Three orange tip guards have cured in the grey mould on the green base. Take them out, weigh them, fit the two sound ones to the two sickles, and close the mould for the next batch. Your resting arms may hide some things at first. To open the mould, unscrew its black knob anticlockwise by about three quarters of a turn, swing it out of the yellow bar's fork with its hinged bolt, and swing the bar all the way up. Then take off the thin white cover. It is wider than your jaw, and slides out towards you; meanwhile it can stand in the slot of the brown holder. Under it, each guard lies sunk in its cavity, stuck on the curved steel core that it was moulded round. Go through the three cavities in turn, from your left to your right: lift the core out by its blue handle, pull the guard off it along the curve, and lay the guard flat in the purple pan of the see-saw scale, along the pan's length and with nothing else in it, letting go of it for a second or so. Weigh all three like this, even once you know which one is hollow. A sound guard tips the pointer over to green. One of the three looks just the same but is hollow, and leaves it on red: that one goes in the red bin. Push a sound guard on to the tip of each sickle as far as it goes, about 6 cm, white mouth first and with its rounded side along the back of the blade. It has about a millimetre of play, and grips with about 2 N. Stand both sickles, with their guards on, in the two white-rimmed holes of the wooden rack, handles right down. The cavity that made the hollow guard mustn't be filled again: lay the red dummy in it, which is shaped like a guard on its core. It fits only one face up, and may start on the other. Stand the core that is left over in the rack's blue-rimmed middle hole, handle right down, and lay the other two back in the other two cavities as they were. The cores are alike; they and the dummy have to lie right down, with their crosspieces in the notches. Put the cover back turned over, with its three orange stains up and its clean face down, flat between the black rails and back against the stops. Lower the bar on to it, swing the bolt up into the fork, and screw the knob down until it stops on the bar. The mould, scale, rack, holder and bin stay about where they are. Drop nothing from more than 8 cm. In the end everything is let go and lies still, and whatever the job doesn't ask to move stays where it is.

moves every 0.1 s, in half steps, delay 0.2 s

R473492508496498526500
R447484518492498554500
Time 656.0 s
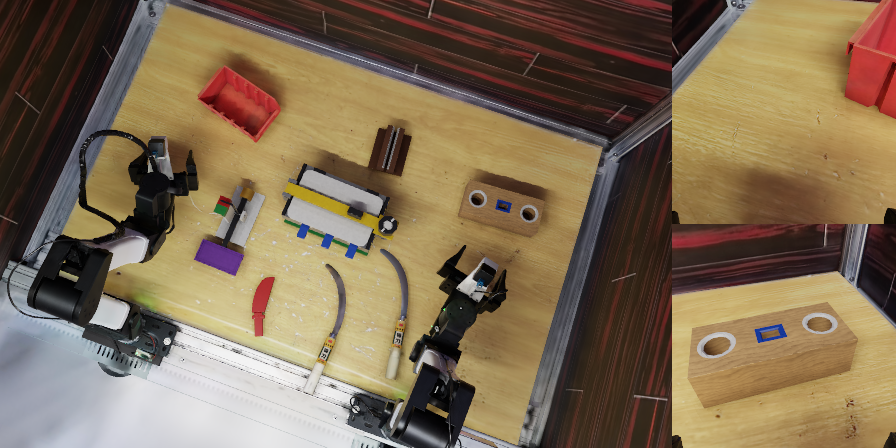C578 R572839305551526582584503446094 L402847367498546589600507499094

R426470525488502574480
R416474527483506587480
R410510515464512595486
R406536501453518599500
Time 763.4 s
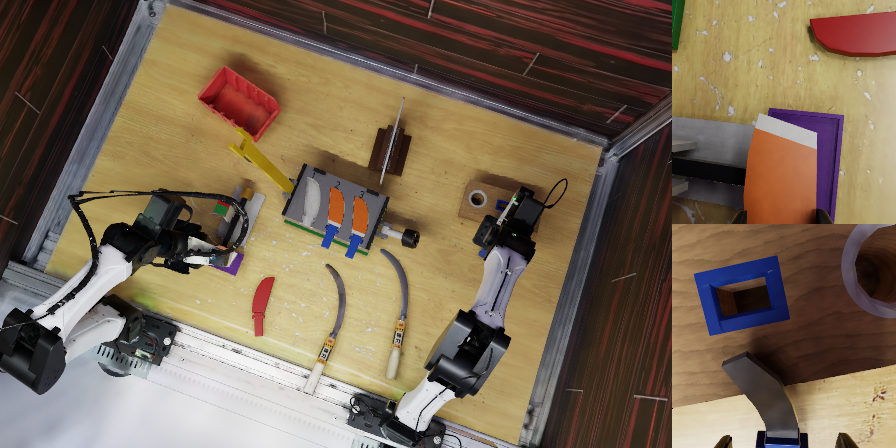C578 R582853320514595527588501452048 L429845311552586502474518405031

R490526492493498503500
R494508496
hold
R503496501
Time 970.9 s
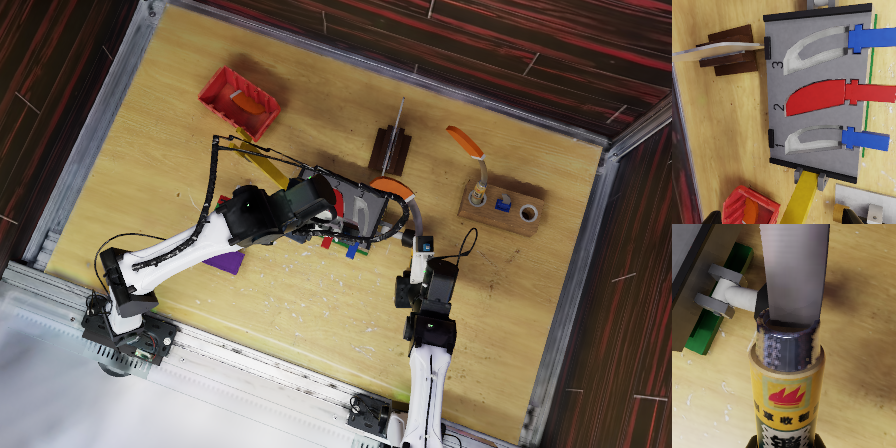C578 R537836299495580559600507499022 L482800326533588535468545417055

R614446551557498496490 L370498509480424476500
R616450552558498491490 L367506508479424479500
R619452549554500484490 L365506507479424479500
R623448547556500479490 L365502502479426479500
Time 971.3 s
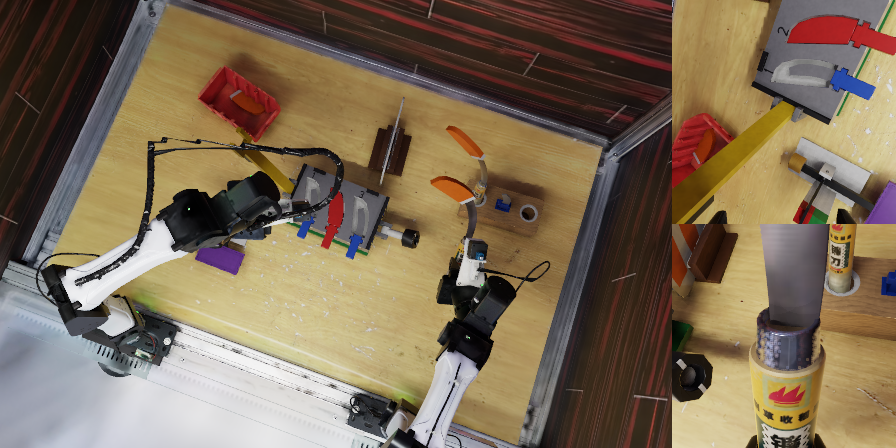C578 R558829304500562578599510492022 L460798327529587539505539408050

R608458543548500476490 L362506497479428479500
R593470539543498474490 L361512493477428480500
R555500530530496480490 L359514490476430480500
R530526522520496486490 L363516488475430479500
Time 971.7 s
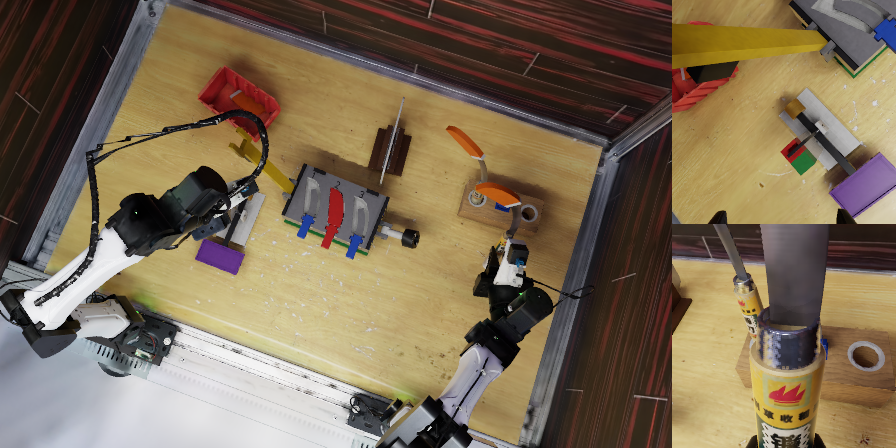C578 R578826309508543590599505488022 L437798328523588543544530415050

R510524513511496491490 L365516484477432478500
R506512508508496494490 L368518481477434478500
R505496506506498495490 L370518480477436478500
R505496506505498496490 L373518481478438475500
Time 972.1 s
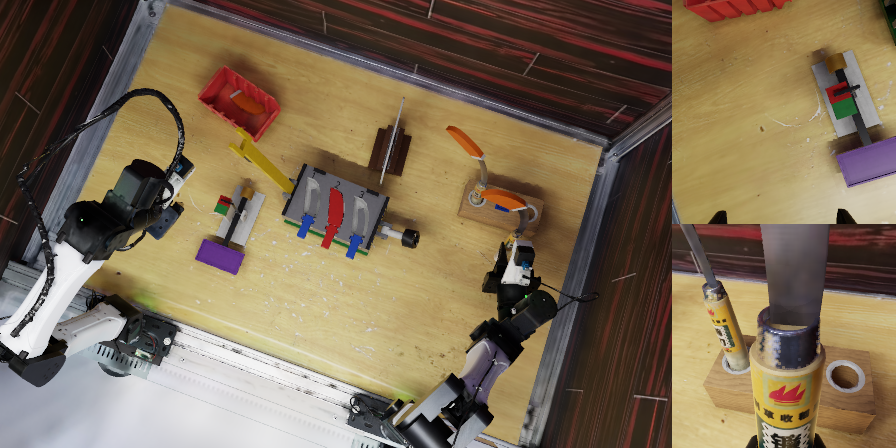C578 R582830311510535593599501489022 L413799329516589544577516438050

R503504503 L421516481481462482500
R503508501 L474514481486488489500
R503508501 L512510483490508493500
R503508501 L513508485491508495500
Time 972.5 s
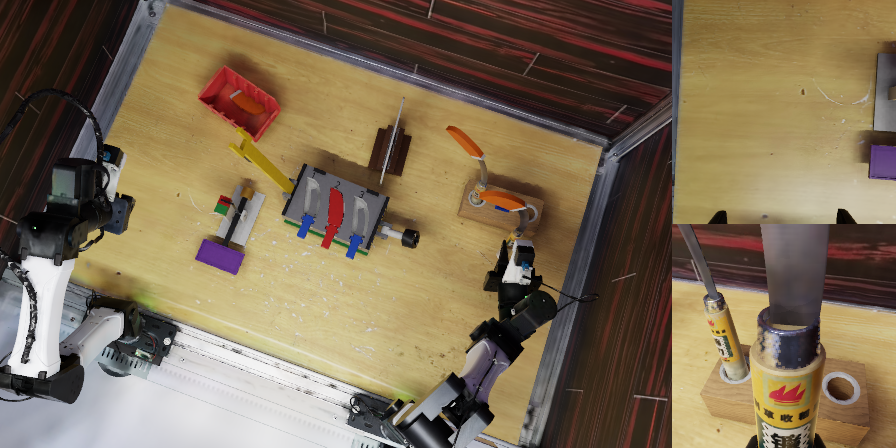C578 R583828312510532594599498490022 L392801329509590542595505470050

R502506499 L509508487492508497500
L508506488495508498500
L505506491495506498500
L502504495
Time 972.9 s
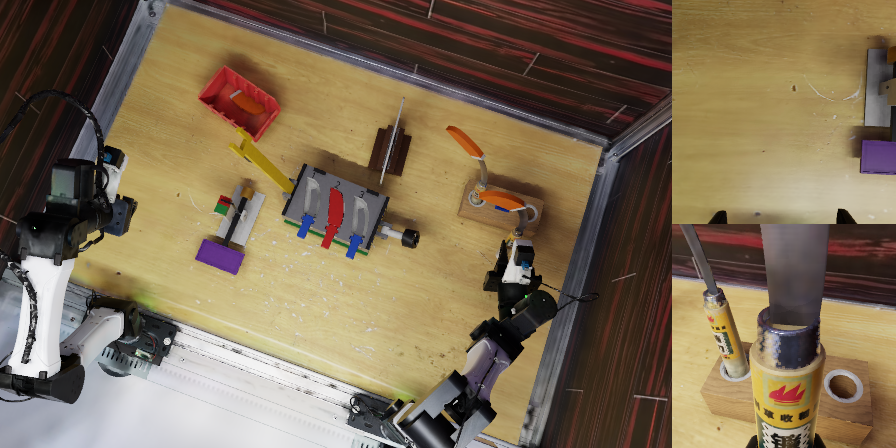C578 R583829312510533594600499490022 L393801328512591540595502468050

L501502497
hold
hold
hold
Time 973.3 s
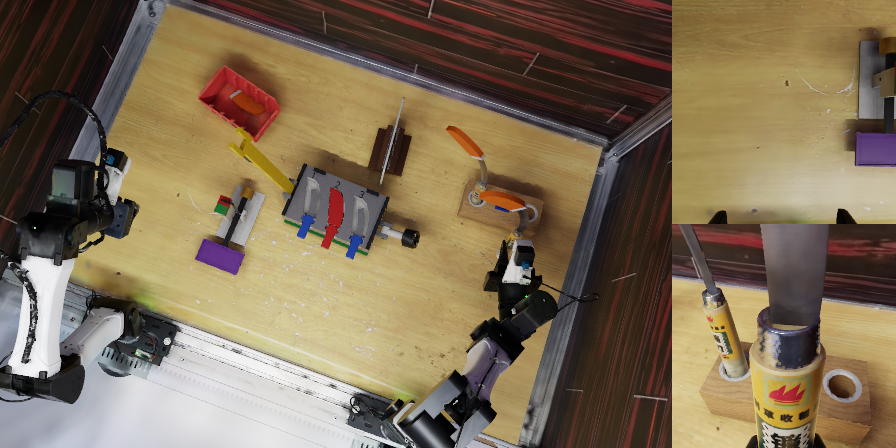C578 R583829312510533594600499490022 L394802326514591538594500465050

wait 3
R520498524
R537496547498500501490
R543492555
R546484563497500499490
R547484564
